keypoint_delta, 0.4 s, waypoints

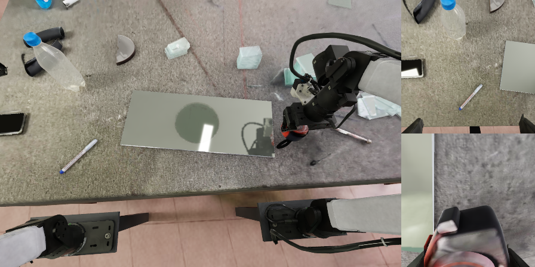R 299 510 215, -1 100 -5, 100 2 9, 72. L -357 252 197, 0 89 46, 100 -2 4, 92. Camera 571, 3 93 35, 100 -3 0

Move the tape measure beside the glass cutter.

R519516493514501507490499511 L500500500
